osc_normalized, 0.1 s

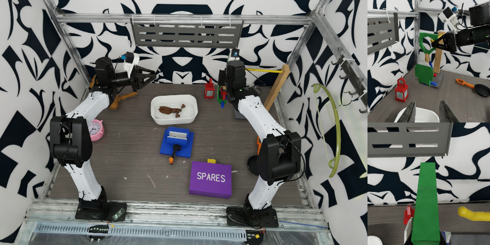R 531 -210 308, 93 -5 -35, -5 -100 0, 16. L 466 114 335, 28 -96 -2, -96 -28 3, 28. Camera -169 -36 925, 56 2 -82, 4 -100 0

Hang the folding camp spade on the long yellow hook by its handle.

[0.001, -0.003, 0.002, 0.000, 0.000, 0.000, 1.00, 0.005, 0.000, 0.001, 0.000, 0.000, 0.000, 0.38]
